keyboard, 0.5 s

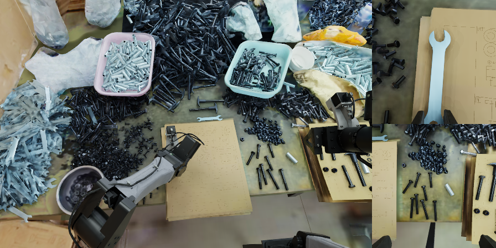R 380 562 260, -5 90 44, 100 2 7, 92. L -68 822 322, -20 81 55, 98 12 17, 22. Camera 870, -1 88 48, 100 1 0

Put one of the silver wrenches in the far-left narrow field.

L> a6 f14 s5 k2 j2 x22
